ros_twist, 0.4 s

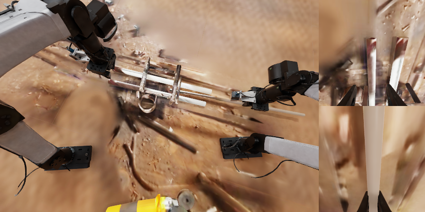R 197 -451 36, 0 -5 -100, 97 -24 1, 14. L 342 193 124, -1 1 -100, 96 -29 -2, 46. Camera 76 8 554, 24 -5 -97, -5 -100 3

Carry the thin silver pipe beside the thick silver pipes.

right_twist: {linear: {x: 0.038, y: 0.124, z: -0.003}, angular: {x: 0.00, y: 0.01, z: 0.00}}
right_gripper: {position: 0.000}
left_twist: {linear: {x: 0.000, y: 0.000, z: 0.000}, angular: {x: 0.00, y: 0.00, z: 0.00}}
left_gripper: {position: 0.046}
